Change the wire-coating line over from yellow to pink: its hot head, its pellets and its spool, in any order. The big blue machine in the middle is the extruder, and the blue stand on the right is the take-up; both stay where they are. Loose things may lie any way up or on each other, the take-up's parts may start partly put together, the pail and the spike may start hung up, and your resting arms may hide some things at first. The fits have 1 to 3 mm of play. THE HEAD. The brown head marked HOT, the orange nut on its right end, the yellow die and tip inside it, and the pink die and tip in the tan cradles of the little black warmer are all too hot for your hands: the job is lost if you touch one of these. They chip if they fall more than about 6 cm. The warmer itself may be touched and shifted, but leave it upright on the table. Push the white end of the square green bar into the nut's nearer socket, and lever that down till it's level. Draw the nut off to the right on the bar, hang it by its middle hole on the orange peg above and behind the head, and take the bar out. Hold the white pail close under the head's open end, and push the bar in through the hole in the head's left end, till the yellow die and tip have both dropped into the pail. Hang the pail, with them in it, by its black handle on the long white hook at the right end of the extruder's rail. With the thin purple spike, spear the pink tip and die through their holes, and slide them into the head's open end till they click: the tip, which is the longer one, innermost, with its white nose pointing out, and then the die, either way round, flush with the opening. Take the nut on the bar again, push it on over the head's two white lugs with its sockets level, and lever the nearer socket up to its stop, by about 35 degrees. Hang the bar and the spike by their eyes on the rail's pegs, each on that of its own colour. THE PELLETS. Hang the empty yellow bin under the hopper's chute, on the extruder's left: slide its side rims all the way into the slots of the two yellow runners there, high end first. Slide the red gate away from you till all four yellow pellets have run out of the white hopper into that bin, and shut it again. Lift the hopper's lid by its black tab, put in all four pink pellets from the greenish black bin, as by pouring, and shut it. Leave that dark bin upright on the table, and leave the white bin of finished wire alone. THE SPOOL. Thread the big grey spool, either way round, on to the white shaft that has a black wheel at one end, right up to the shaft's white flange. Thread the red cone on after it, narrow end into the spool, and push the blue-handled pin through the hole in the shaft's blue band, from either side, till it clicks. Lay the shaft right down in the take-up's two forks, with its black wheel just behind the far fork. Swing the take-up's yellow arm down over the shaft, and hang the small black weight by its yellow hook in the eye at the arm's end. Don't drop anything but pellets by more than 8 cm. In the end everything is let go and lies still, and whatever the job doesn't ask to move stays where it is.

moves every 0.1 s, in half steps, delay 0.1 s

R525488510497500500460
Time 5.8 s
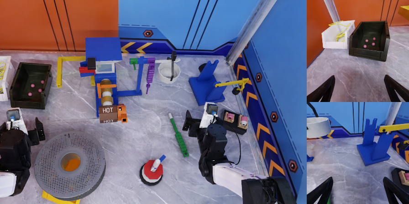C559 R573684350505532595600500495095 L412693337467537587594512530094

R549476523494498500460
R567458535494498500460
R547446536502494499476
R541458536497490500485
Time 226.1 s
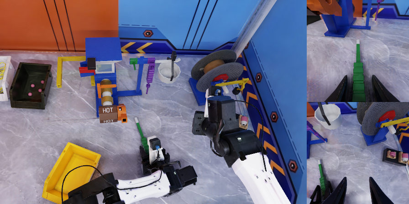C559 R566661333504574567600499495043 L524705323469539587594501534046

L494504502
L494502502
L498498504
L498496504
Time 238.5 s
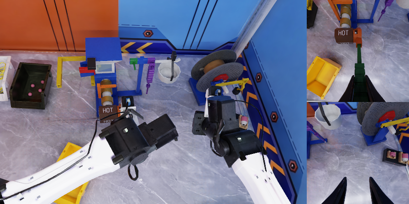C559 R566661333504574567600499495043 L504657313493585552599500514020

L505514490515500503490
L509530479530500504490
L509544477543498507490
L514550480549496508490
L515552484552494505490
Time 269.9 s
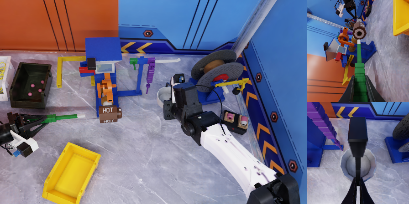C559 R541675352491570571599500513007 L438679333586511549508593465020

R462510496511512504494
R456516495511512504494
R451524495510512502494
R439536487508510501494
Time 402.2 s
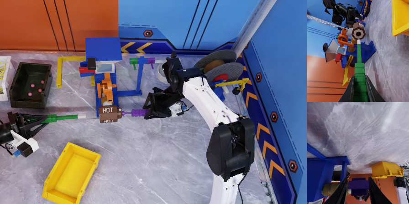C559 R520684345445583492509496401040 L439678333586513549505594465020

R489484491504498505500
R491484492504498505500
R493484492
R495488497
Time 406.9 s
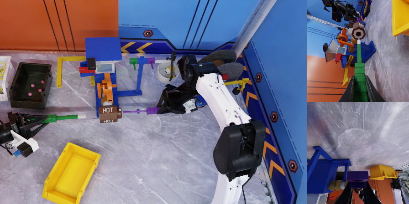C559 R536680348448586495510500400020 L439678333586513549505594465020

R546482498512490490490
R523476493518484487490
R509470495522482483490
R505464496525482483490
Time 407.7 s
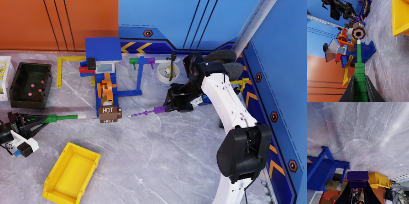C559 R539678349459591502527515405020 L439678333586513549505594465020

R517478504538472467490
R515480503539472466490
R514478504539474466490
R513474509542474466490
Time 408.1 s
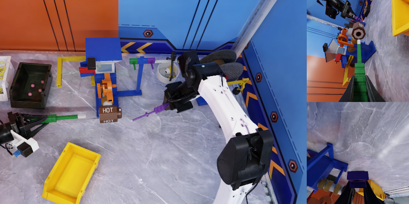C559 R538676349470595511544524414020 L439678333586513549505594465020

R510470515543474468490
R512470516543474468490
R510468518545474469490
R510468518546474468490
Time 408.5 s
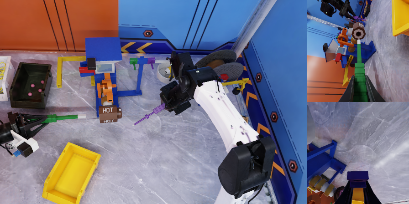C559 R536674350479595522560531426020 L439678333586513549505594465020

R509464519548474469490
R507462523549474468490
R505460524550476470490
R505458527550476470490
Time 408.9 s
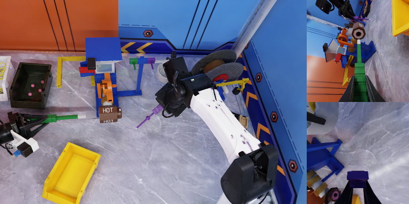C559 R535673350486593535575533442020 L439678333586513549505594465020

R504456526550476470490
R504452529552476471490
R504452529552478471490
R502450530553478473490
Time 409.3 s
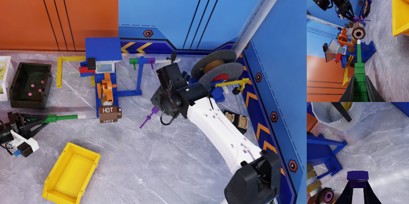C559 R533672351491587548587531461020 L439678333586513549505594465020

R499446530555478471490
R499444530556478473490
R498440531556478473490
R498438531557478474490
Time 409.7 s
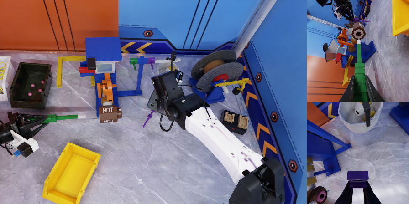C559 R531670352493579560595524480020 L439678333586513549505594465020

R496436532557478474490
R496434530557478477490
R495432531557480477490
R492430531558480479490
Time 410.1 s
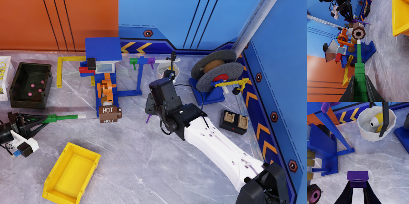C559 R529669353491569572599514499020 L439678333586513549505594465020

R490434538554482480490
R491438542551484482490
R497438537542492490490
R503448537533500495490
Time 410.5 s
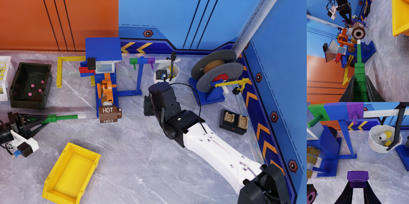C559 R525666357487559580599502515020 L439678333586513549505594465020

R507460536524506500490
R510468536521508503490
R509472537518510503490
R510464539518510506490
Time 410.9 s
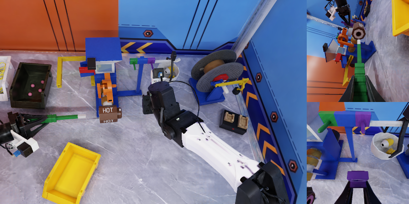C559 R525667358486557581599499517020 L439678333586513549505594465020

R510458542519512507490
R507452542521510509490
R507450536521510509490
R509452529521510509490
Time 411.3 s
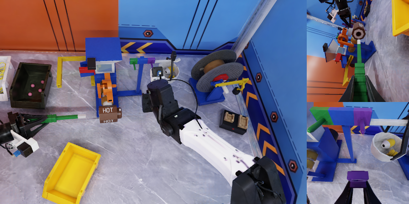C559 R525668361487557581599498516020 L439678333586513549505594465020

R509452526519510510490
R508452525519510510490
R508452525519510510490
R508452525518508508490
R507456523518508508490
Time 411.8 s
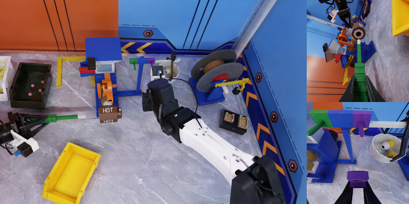C559 R525667362487556582599499516020 L439678333586513549505594465020

R506464516515508505490
R504476510511506504490
R503484503505504503490
R500492500
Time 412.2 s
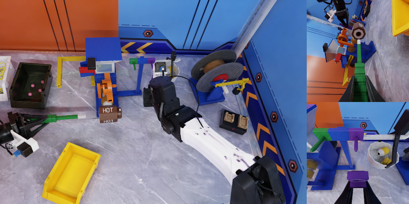C559 R526663365489550586599500512020 L439678333586513549505594465020

R499494498
R497496497
R497496497
R499498496
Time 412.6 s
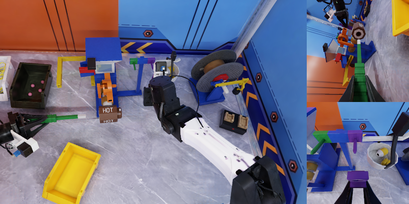C559 R526663365489550586599501512020 L439678333586513549505594465020

hold
hold
hold
hold
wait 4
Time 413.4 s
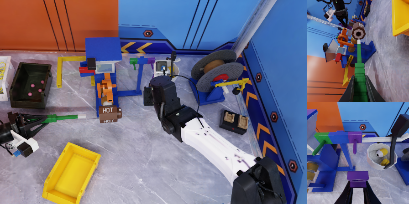C559 R526662365489549586599501512020 L439678333586513549505594465020

R500504500
R500504500
R497502508500496500490
R492498515502494499490
R487496519503492500490
R487496525503492500490
R488506526502494499490
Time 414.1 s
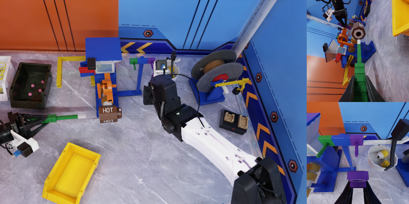C559 R525659365487548587599502513020 L439678333586513549505594465020

R490514528
R489522530
R491522526
R491518523
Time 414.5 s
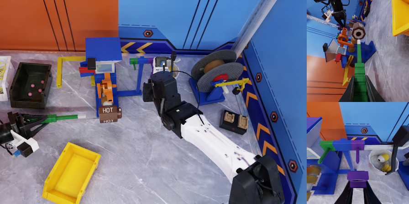C559 R525659368487548587599502514020 L439678333586513549505594465020

R492516518
R493516517
R493518514
R493518514
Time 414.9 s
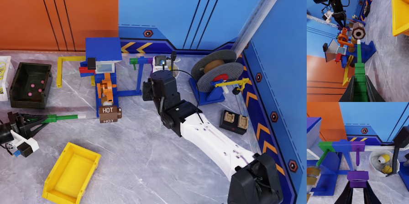C559 R524660369487548587599502514020 L439678333586513549505594465020

R495516512
R497508508
R498498504
R498492501
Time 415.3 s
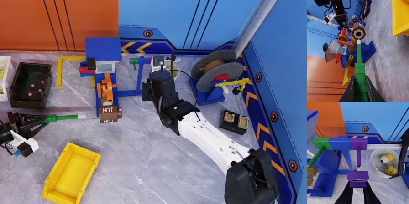C559 R524662370486549586599501515020 L439678333586513549505594465020

R498494501
hold
hold
hold
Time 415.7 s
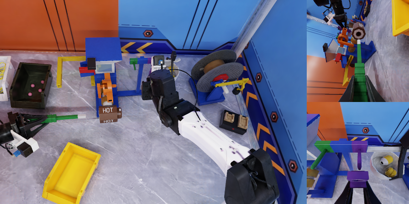C559 R524661370486548587599501516020 L439678333586513549505594465020

hold
R505518493496500498490
R506530489495500497490
R509540487490500495490
R509540487490500495490
R509540487490500495490
R509538487490500495490
R508528491493500495490
R506518495496500498490
R505510496499500498490
R503500500
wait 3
